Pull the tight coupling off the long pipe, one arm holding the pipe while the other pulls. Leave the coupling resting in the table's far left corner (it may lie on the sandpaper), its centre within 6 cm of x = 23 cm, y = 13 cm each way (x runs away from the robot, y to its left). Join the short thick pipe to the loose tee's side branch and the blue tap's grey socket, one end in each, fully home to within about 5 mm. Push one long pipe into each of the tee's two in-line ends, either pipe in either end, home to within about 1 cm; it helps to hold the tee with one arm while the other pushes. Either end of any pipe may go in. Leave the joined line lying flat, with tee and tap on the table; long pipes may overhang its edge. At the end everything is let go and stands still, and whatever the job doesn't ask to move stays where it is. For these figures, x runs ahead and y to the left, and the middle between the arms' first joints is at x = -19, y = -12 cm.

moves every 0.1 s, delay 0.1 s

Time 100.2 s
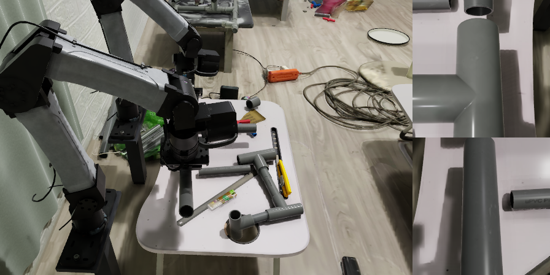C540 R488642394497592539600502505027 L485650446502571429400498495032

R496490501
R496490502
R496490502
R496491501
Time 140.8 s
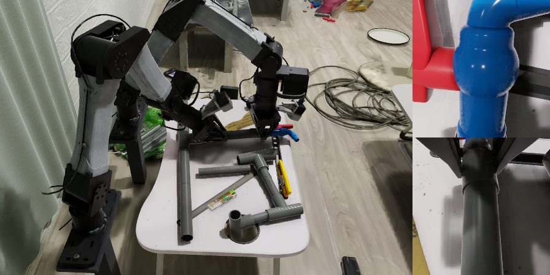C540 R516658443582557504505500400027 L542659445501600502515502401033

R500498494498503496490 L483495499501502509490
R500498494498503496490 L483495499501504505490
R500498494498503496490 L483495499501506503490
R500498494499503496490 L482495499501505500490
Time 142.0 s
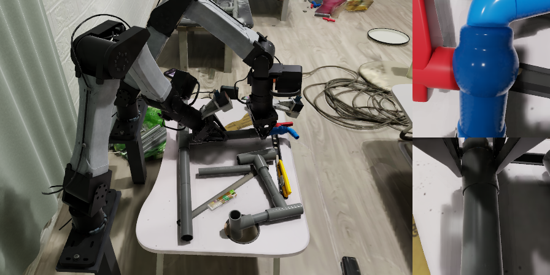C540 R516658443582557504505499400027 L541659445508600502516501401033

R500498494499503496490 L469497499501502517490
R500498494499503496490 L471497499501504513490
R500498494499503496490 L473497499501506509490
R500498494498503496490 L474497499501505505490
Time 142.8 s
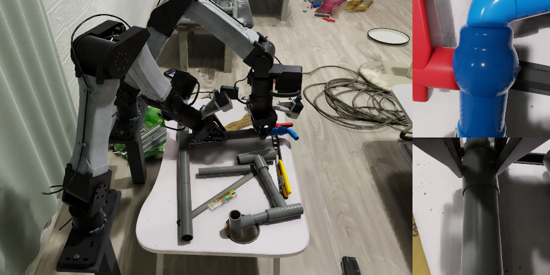C540 R516658443582557504505499400027 L541659445510600502513501401033

R500498494499503496490 L474497499502498512490
R500498493499503496490 L474497499502499513490
R500498494499503496490 L474497499501499512490
R500498494499503496490 L475497499501499510490
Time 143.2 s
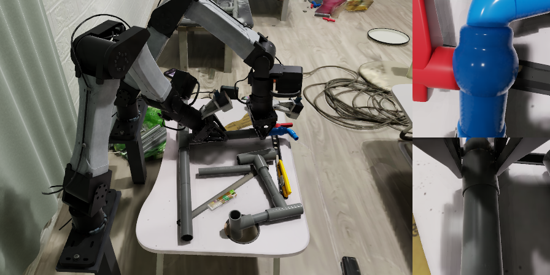C540 R516658443582557504505499400027 L541659445508600503514502401033

R500498494499503496490 L475496499501499510490
R500498494499503496490 L475496499501499510490
R500498494499503496490 L475497499501499510490
R500498494499503496490 L475497499501499509490
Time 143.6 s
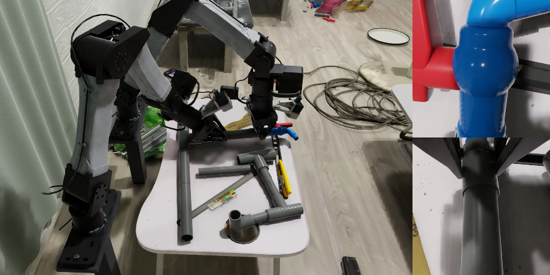C540 R516658443583556504505499400027 L541659445507600503514502401033

R500499494499503496490 L476497499501499509490
R500499494499503496490 L476497499501499509490
R500499494499503496490 L476497499501500509490
R500499494499503496490 L476497499501500509490
R500499494499503496490 L476497499501500509490
R500499494499503496490 L476497499501500509490
R500499494499503496490 L476497499501500509490
R500499494499503496490 L476497499501500509490
R500499494499503496490 L500500500500500500490
R500499494499503496490
R500499494499503496490
R500499494499503496490
R500499494499503496490
R500499494499503496490
R500499494499503496490 L500500500
R500499494499503496490
R500499494499503496490
R500499494499503496490
R500499494499503496490
R500499494499503496490
R500499494499503496490
R500499494499503496490
R500499494499503496490
R500498494499503496490
R500499494499503496490
R500499494499503496490
R500499494499503496490
R500499494499503496490
R500499494499503496490
R500499494499503496490 L497498500501503507490
R500499494499503496490 L494496501502507514490
R500499494499503496490 L497495500502506509490
R500499494499503496490 L500495500501504501490
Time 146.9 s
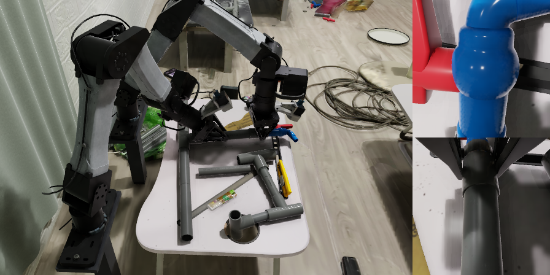C540 R516658443583556503504499400027 L541659445500600504512504401033

R500499494499502496490 L499495501500498496490
R500499494499502496490 L496495501499495496490
R500499494499502496490 L494495502499492498490
R500499494499503496490 L491496502498490500490
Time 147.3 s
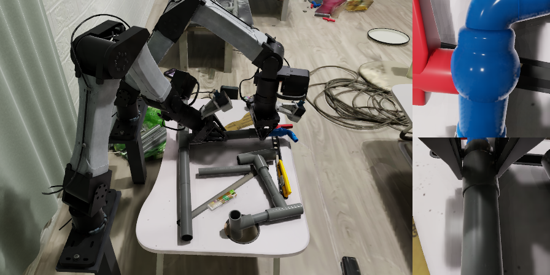C540 R516658443583556503505499400027 L541659445500600504512504401033

R500499494499503496490 L489496501499491503490
R500499494499503496490 L486497501498492506490
R500499494499503496490 L485497501499497506490
R500499494499503496490 L484497500500501507490
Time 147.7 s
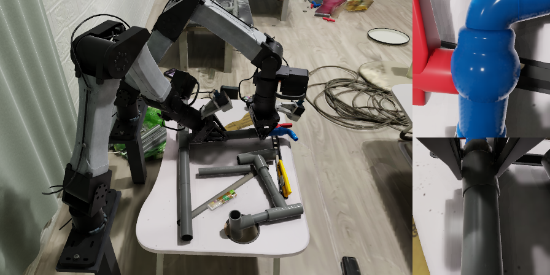C540 R516658443583556503505499400027 L541659445500600504514504401033

R500499494499503496490 L483497500500504505490
R500499494499503497490 L483497500501507504490
R500499494499503497490 L481498500500506502490
R500499494499503496490 L480498500500505500490
R500499494499503497490 L477498500500500500490
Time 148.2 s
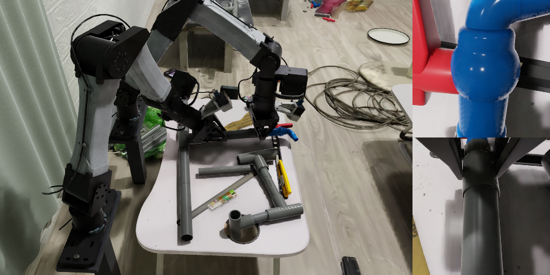C540 R516658443583556503505499400027 L541659444503600503512503401033

R500499494499503497490 L475499500500495502490
R500499494499503496490 L474500500500492506490
R500499494499503496490 L473500500499489510490
R501499494499503496490 L473500500499491512490
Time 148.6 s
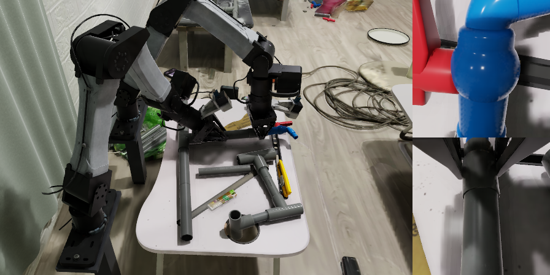C540 R516658443583556503505499400027 L540658445508600503513502401033

R501499494499503496490 L473499499499493514490
R501499494499503497490 L474500500500497515490
R501499494499503497490 L474499500500501514490
R501499494499503497490 L476499500501504511490
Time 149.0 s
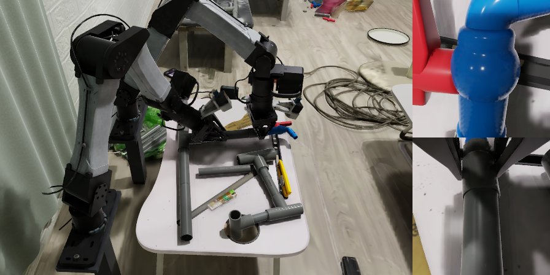C540 R516658443583556503505499400027 L540658445505600504515503401033

R501499494499503497490 L477499501501507509490
R501499494499503497490 L477499501501506507490
R501499494499503497490 L477499501501505505490
R501499494499503497490 L478499501500500505490
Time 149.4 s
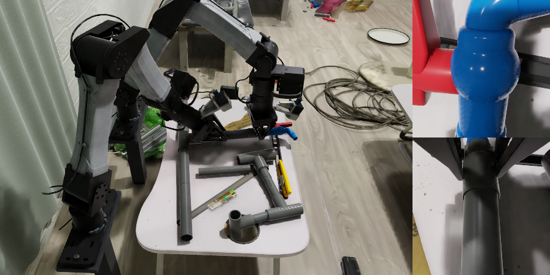C540 R516658443583556503505499400027 L540658445505600504512503401033

R501499494499503497490 L479498500500497507490
R501499494499503497490 L479499500500496508490
R501499494499503497490 L479499500500497508490
R501499494499503497490 L479498500500497508490
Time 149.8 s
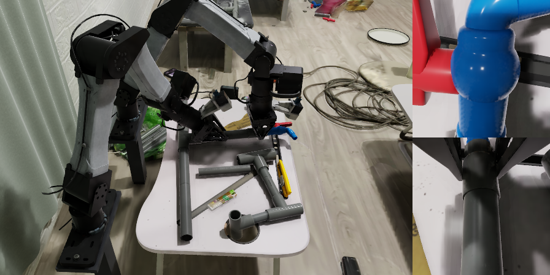C540 R516658443583556503505499400027 L540658445506600503512503401033

R501499494499503497490 L479499500500497508490
R501499494499503497490 L480498500500497508490
R501499494499503497490 L480498500500498508490
R501499494499503497490 L480498500500498507490
R501499494499503497490 L480499500500498507490
R501499494499503497490 L480499500500498508490
R501499494499503497490 L479499500500498508490
R501499494499503497490 L480498500500498507490
R501499494499503497490 L480499500500498507490
R501499494499503497490 L480499500500498508490
R501499494499503497490 L489498501500500510490
R501499494499503497490 L498498502501502513490
R501499494499503497490 L500497501500502507490
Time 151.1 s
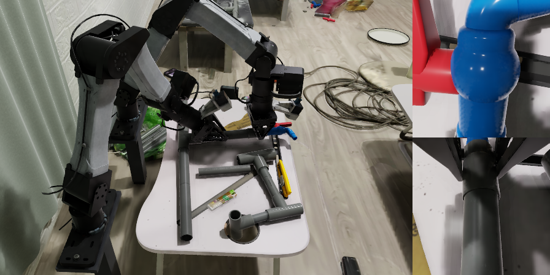C540 R516658443583556503505499400027 L540658444502600504512504401033

R501499494499503497490 L502496501499500497490
R501499494499503497490 L500496501499497492490
R501499494499502497490 L498496502499495491490
R501499494499503497490 L493497502499493497490
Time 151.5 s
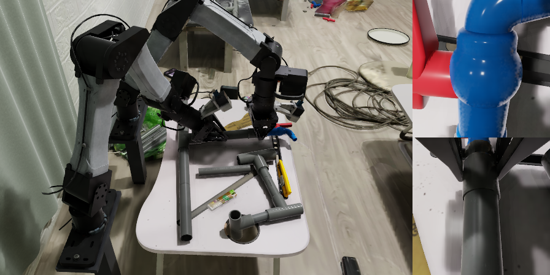C540 R516658443583556503505499400027 L540659444501600504511503401033

R501499494499503497490 L489498502499492502490
R501499494499503497490 L487498501499493508490
R501499494499503497490 L484498501499494512490
R501499494499503497490 L484498501500496512490
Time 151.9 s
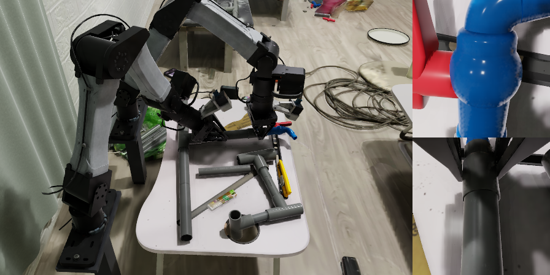C540 R516658443583556503505499400027 L540658444502600504513503401033

R501499494499503497490 L484498501499499511490
R501499494499503497490 L485498501499500506490
R501499494499503497490 L485498500500502502490
R501499494499503497490 L484498500500502498490
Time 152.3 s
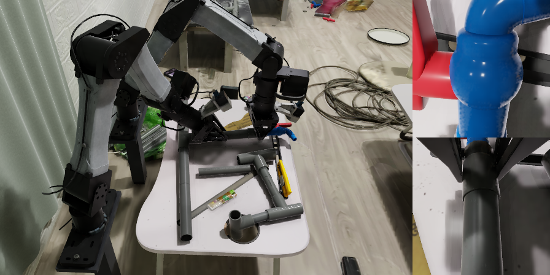C540 R516658443583556503505499400027 L540659445498600504513504401033

R501499494499503497490 L482499500500501494490
R501499494499503496490 L481499500500498496490
R501499494499503496490 L480500500499496498490
R502499493499503496490 L478501499499494505490
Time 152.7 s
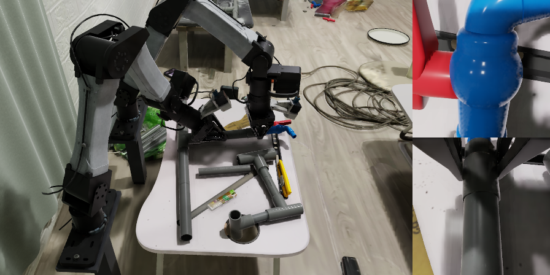C540 R515658443583556504505499400027 L539658445508600504512503401033

R502499493499503496490 L476501499499492510490
R502499493499504496490 L476500498499493515490
R502499493499504497490 L475500498498494519490
R503499493499504497490 L477500498498497518490
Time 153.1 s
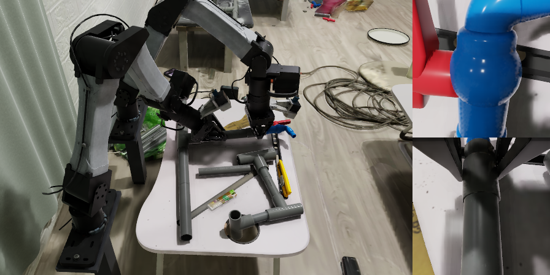C540 R515658443583556504506499400027 L539658445506600505513504401033

R503499493499503497490 L479499499498499516490
R502499493499503497490 L481498498498500510490
R502499494499503497490 L483498498498502505490
R502499494499503497490 L484498498498500502490
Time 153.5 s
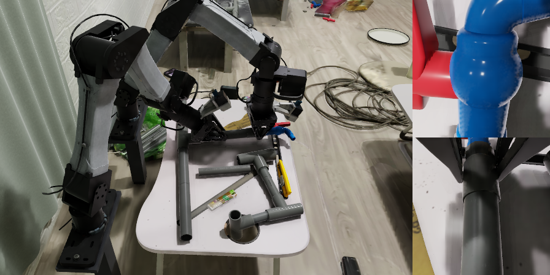C540 R515658443583556504506499400027 L539659445499600506513506401033

R502499494499503497490 L484498498498498500490
R502499494499503497490 L484498498498497501490
R502499494499503496490 L484498498498497503490
R502499494499503496490 L484498498499498504490
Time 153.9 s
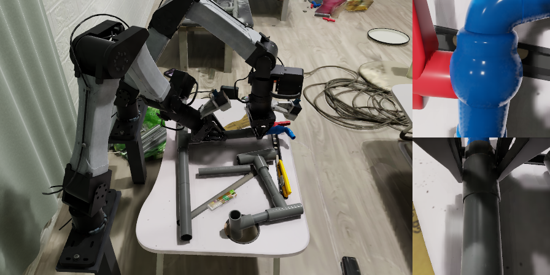C540 R515658443583556504506499400027 L539658445503600505513504401033

R502499494500503497490 L484498498499498504490
R502499493500504497490 L484498498499498504490
R502499493499504497490 L484498498499498504490
R502499494499503496490 L485498498499498504490
R502499493499503496490 L484498498499498504490
R502499493499503497490 L484498498499498504490
R502499493500504497490 L484498498499498504490
R502499493500504496490 L484498498499498504490
R502499494499503496490 L485498498499498504490
R502499493499503496490 L485498498499498504490
R503499493499504496490 L492498499499502507490
R502499493500504497490 L500497499500505510490
R502499493500504497490 L502497499500505505490
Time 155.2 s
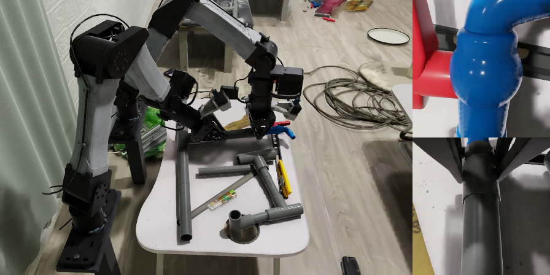C540 R515658443583556504506499400027 L539659445501600505512505401033

R502499493499503496490 L505496498499502496490
R502499493499503496490 L502496499498497491490
R502498493499503496490 L500496499497493490490
R503498493499504496490 L496497500498490495490
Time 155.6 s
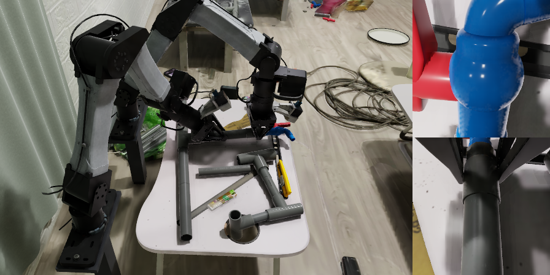C540 R515658443583556504506499400027 L538659445499600505511505401033

R503498493499504496490 L493497499498488500490
R503498493499504496490 L490497499498490506490
R503498493499504496490 L488497499497491510490
R503498493499504496490 L487497498498496511490
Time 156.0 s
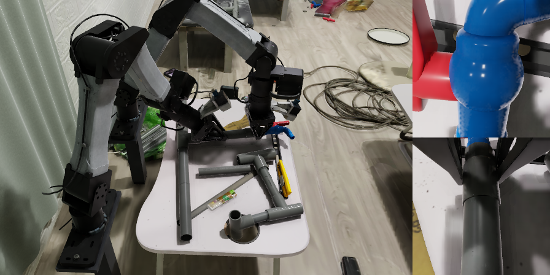C540 R515658443583556504506499400027 L538659445500600505513505401033

R503499493499504496490 L487497498498499510490
R503498493499504496490 L487497498499503505490
R503498493499504496490 L488497499499505500490
R503498493499504496490 L488498499499504496490
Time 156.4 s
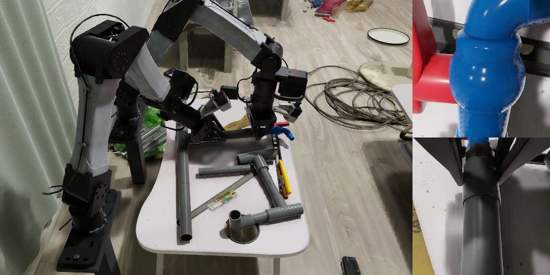C540 R515658443583556504506499400027 L538659445496600505512506401033

R503498493499504496490 L489498498499503493490
R503498493499504496490 L491498498499498493490
R503498492499504496490 L500496498498494491490
R503498492499504496490 L498497498498491496490
